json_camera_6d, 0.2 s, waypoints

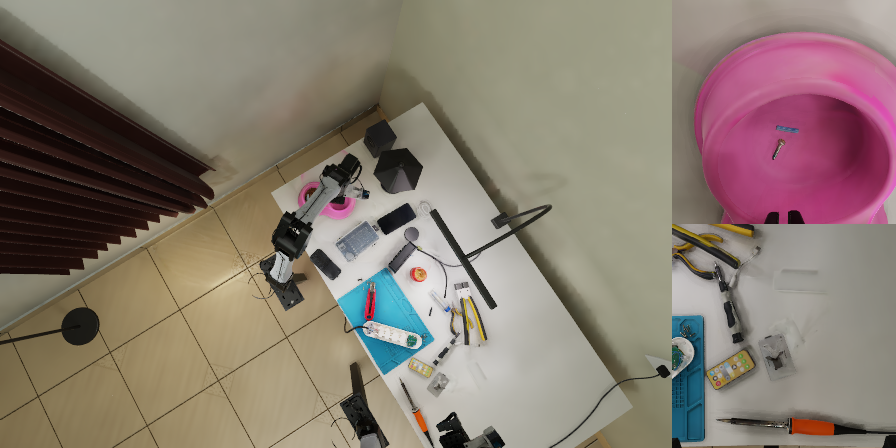R 356 582 977, 40 -14 91, 53 84 -11, 95. L 4 -111 1321, 0 14 99, -18 97 -14, 6. Camera 1360, -1 -14 -99
{"right": {"position": [0.356, 0.582, 0.977], "rotation": [0.748, -0.524, -0.407, 0.530, 0.841, -0.107], "gripper": 0.095}, "left": {"position": [0.004, -0.111, 1.321], "rotation": [0.983, 0.181, -0.023, -0.182, 0.973, -0.139], "gripper": 0.006}}

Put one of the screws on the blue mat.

{"right": {"position": [0.356, 0.582, 0.977], "rotation": [0.748, -0.524, -0.407, 0.530, 0.841, -0.107], "gripper": 0.095}, "left": {"position": [0.007, -0.110, 1.329], "rotation": [0.946, 0.323, -0.036, -0.325, 0.939, -0.113], "gripper": 0.011}}
